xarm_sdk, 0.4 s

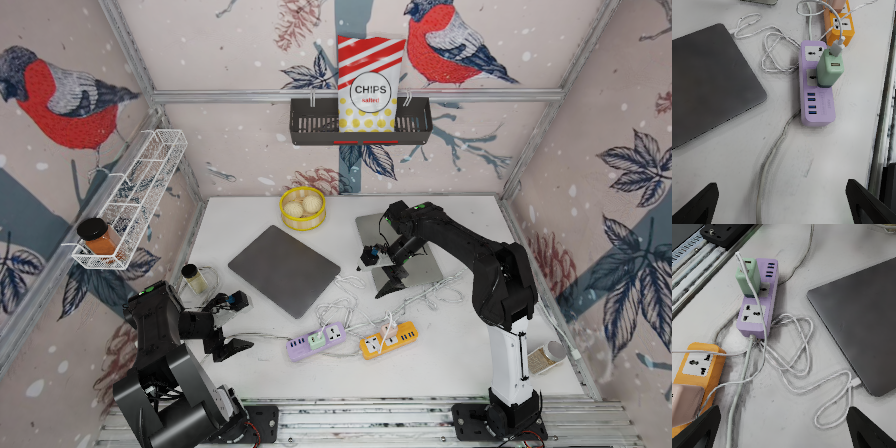R 311 -22 124, -33 64 -69, 89 46 0, 92. L 186 290 133, 26 -66 -71, -93 -38 1, 91. Camera -115 69 875, 64 0 -77, -1 -100 0
right.set_servo_cartesian([311.2, -22.0, 124.3, -179.9, -46.4, 117.4])
right.set_gripper_position(845)
left.set_servo_cartesian([186.3, 289.5, 132.5, 179.5, -44.9, -67.4])
left.set_gripper_position(841)

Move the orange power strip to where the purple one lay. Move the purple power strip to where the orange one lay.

finish()
